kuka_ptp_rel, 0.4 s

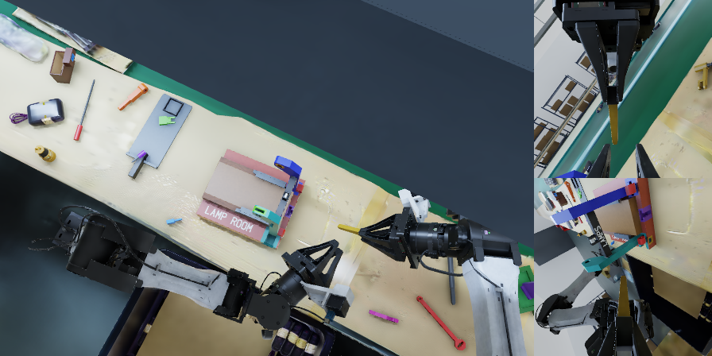R joints 21 99 88 -74 -55 32, 259 -137 225, -24 79 -56, -26 -61 -75, 13. L joints -83 116 68 43 -60 44, 212 -96 195, 92 -38 -5, -29 -59 -76, 25. Camera 64 -26 1053, 24 12 -96, 45 -89 0

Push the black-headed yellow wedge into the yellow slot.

R: PTP_REL {A1 0.00, A2 0.00, A3 0.05, A4 0.00, A5 0.00, A6 0.00}
R: GRIP(0.0)
L: PTP_REL {A1 -0.10, A2 -0.08, A3 0.13, A4 -0.31, A5 0.45, A6 0.23}
L: GRIP(25.5)
